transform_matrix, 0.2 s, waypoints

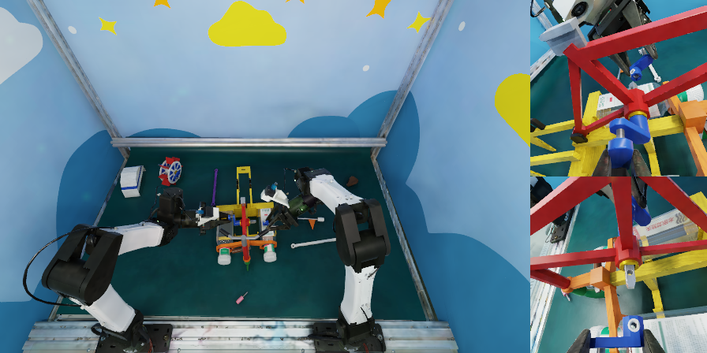R 304 -82 121, -28 80 -53, 89 1 -45, 39. L 322 59 126, 16 -95 -26, -94 -7 -33, 15. Camera -99 -61 871, 63 -1 -78, -1 -100 0
right matrix: 0.350 0.895 -0.277 0.304 0.601 0.013 0.799 -0.082 0.719 -0.446 -0.533 0.121; gripper: 0.039
left matrix: -0.295 -0.941 0.164 0.322 -0.298 -0.072 -0.952 0.059 0.908 -0.330 -0.259 0.126; gripper: 0.015

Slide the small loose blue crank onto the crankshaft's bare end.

right matrix: 0.354 0.893 -0.278 0.308 0.544 0.045 0.838 -0.072 0.761 -0.448 -0.469 0.128; gripper: 0.028
left matrix: -0.295 -0.940 0.168 0.323 -0.299 -0.077 -0.951 0.061 0.907 -0.331 -0.258 0.126; gripper: 0.000
